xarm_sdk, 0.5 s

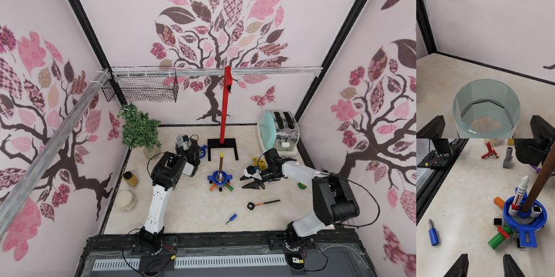R 235 -115 117, -8 87 -49, 100 9 -1, 35. L 538 204 76, 90 42 -12, 42 -91 0, 87. Camera -127 63 894, 65 -1 -76, -3 -100 -1
right.set_servo_cartesian([235.1, -115.1, 117.4, -178.7, -60.4, 93.8])
right.set_gripper_position(340)
left.set_servo_cartesian([537.6, 203.5, 76.1, 177.8, -82.8, 27.3])
left.set_gripper_position(840)

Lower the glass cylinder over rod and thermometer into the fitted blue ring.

right.set_servo_cartesian([234.9, -115.1, 117.4, -178.5, -60.5, 93.6])
right.set_gripper_position(350)
left.set_servo_cartesian([558.5, 213.9, 62.2, 182.8, -82.4, 21.8])
left.set_gripper_position(849)
